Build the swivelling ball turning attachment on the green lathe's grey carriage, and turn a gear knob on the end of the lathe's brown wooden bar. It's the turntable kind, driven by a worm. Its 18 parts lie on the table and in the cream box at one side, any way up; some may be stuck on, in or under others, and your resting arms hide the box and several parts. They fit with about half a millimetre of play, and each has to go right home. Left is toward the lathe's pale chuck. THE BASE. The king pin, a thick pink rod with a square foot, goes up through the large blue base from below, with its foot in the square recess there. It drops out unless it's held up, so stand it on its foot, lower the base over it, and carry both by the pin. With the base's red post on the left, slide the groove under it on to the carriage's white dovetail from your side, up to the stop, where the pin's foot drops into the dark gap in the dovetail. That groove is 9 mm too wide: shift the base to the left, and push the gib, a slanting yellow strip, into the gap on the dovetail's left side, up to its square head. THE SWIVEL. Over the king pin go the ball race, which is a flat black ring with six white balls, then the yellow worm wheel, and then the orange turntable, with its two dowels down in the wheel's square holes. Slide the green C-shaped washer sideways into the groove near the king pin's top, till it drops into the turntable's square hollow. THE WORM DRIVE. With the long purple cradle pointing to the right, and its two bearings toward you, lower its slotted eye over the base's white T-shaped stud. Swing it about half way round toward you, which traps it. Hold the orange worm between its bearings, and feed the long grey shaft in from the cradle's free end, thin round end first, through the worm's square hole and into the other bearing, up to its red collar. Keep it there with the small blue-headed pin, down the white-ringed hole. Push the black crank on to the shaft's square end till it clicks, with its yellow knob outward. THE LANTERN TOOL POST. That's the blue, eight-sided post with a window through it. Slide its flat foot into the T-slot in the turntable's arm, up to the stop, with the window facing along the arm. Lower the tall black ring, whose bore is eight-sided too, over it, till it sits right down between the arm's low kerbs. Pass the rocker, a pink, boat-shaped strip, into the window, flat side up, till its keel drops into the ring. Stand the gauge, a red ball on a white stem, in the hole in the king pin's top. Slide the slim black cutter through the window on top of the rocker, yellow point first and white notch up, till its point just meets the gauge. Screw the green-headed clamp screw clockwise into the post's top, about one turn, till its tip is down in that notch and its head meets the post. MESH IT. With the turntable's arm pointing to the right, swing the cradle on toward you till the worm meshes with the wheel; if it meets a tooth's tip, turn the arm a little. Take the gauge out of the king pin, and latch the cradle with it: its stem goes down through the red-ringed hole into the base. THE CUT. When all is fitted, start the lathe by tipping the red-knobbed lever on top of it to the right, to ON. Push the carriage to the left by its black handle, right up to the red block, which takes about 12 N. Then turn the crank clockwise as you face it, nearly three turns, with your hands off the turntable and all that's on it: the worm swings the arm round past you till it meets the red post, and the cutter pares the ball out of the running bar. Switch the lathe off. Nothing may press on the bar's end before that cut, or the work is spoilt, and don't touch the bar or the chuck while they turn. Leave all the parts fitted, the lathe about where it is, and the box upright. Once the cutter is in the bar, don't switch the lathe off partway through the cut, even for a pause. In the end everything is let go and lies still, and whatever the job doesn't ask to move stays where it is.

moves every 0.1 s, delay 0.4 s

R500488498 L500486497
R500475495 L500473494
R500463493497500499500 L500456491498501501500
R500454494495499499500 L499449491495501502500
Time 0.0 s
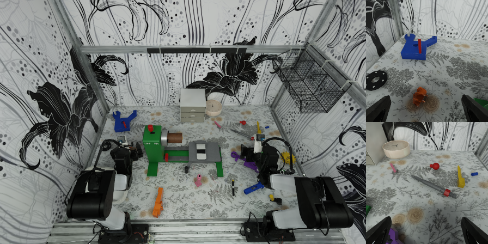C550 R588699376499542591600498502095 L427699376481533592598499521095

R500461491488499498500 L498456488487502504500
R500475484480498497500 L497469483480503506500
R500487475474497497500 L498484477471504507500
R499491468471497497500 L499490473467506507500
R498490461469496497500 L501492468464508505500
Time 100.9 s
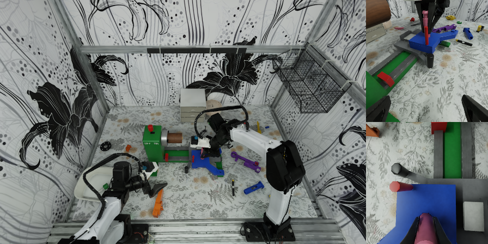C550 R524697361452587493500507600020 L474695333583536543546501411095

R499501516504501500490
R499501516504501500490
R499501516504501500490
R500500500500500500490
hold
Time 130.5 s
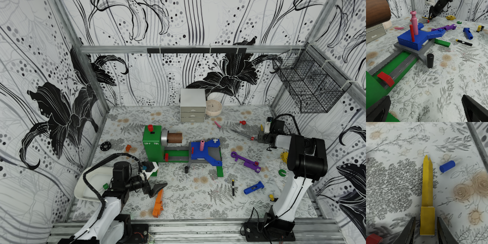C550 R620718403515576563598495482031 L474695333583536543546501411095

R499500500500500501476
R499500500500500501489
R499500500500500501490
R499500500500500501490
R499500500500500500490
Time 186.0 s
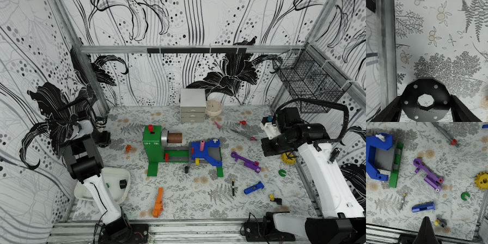C550 R585661346495594533598499518000 L388710387500596528600499503062

R413466496484509544540 L547409484531531506490
R412464495478508544540 L553420479531534507490
R412464491473506543539 L557429474530536509490
R412463489468504541531 L562436472533538512490
R412461488465502539513 L565437472537540514490
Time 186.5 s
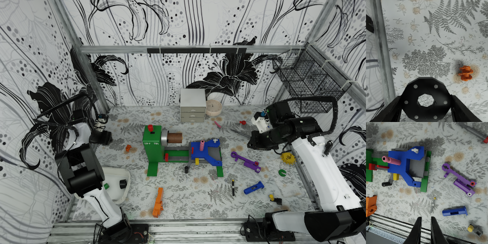C550 R568657348472591530596526511015 L397695381506591540599499486062

R416462486463499534500 L568443476541543517490
R422462484463497531500 L568447480543544519490
R433466482465496525500 L568454487545543521490
R443468481467495521500 L567458490547542522490
R463474485477495515500 L566461494549541522490
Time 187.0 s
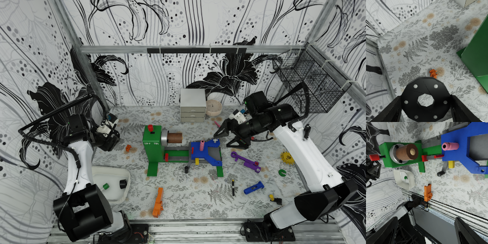C550 R534646347431572504571569484078 L420667367522570567582524448062

R479480489487496511500 L566461496552540522490
R490485492494498507500 L568461496554538521490
R494487493497498506500 L569460493556537519490
R495489494499497505500 L572459488559535515490
R495490493499497505500 L573459484560534511490
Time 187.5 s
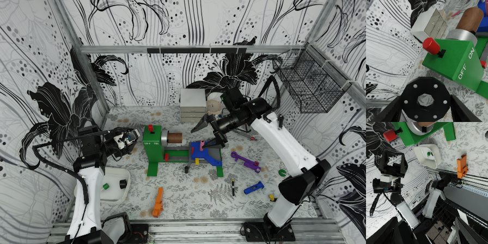C550 R513639344417552480556572459078 L443658361546545576544563436062

R496491494500497504500 L572462475559532507490
R497493496501498503500 L569464468558529503490
R498495497 L559465459555525498490
R499497499 L550466453551522495490
R500498500 L534469455544517493490
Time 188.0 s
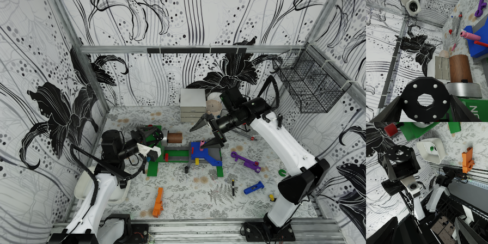C550 R511636343415547477552572455078 L474652359579513560501597476062

L524471457538513492490
L511476470527507493490
L503482482518502495490
L498486491511499496490
L498491494507499497490
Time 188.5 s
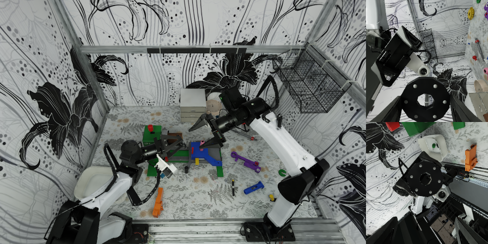C550 R510635342414545476551573455078 L496648348595492531501597523062

L498493495505499497490
L498495495504499498490
L498496497503499498490
L499497498
L499496499
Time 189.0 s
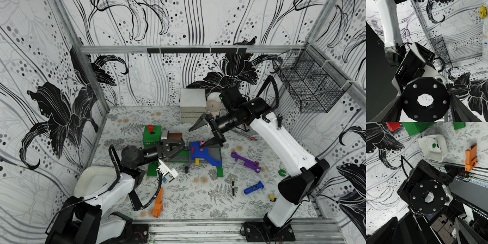C550 R510635342414545476551573456079 L500643342596482521507590542062

L499497500
L499497501
L499498501
hold
hold
